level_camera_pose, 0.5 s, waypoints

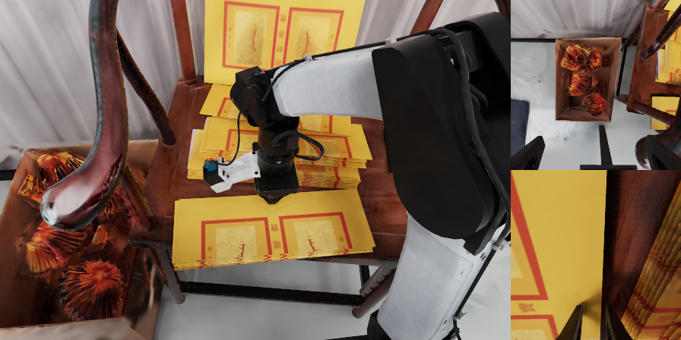R 50 529 324, 2 100 -2, -10 2 99, 24. L -332 248 270, -5 89 45, 99 0 12, 95. Camera 562, 3 81 58, 100 -4 0
R513632331502600498490502599024 L417562318495589545599500512095

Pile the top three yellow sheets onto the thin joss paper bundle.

R512633332502600499490501600000
